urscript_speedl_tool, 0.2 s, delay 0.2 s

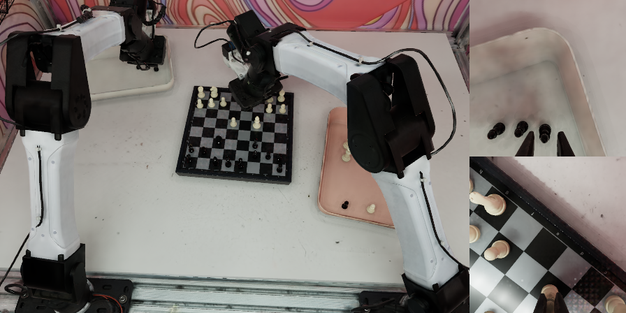R 21 663 566, -18 94 30, 84 -1 54, 8. L -215 665 711, 7 86 51, 99 0 -13, 17. Camera 708, -1 85 53, 100 1 0

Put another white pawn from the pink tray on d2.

speedl(in_tool([-0.001, -0.001, -0.001, 0.00, 0.00, 0.00]), a=5) # right
rq_move(255) # right
speedl(in_tool([0.001, -0.001, 0.001, 0.00, 0.00, 0.00]), a=5) # left
rq_move(210) # left
